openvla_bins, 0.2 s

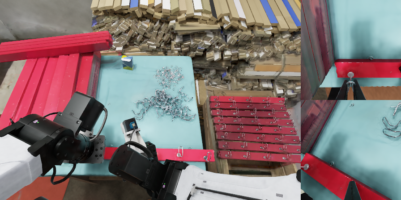R -65 150 534, -43 -10 90, 88 -24 40, 0. L -161 145 507, 0 34 94, 100 2 0, 11. Camera 569, 0 -48 -88

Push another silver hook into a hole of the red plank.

130 128 124 128 128 128 0 128 128 126 127 128 128 0
